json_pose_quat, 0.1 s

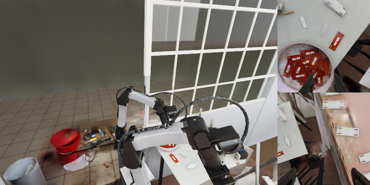R 258 -379 313, 46 -13 -88, -30 -95 -2, 93. L 321 32 139, 27 -25 -93, -81 -59 -7, 35. Camera -136 -595 800, 31 86 -40, 94 -33 0
{"right": {"position": [0.258, -0.379, 0.313], "rotation": [0.028, 0.957, -0.149, 0.247], "gripper": 0.093}, "left": {"position": [0.321, 0.032, 0.139], "rotation": [0.050, 0.872, -0.452, 0.179], "gripper": 0.035}}

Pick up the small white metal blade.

{"left": {"position": [0.356, -0.008, 0.086], "rotation": [0.067, 0.795, -0.574, 0.184], "gripper": 0.034}}
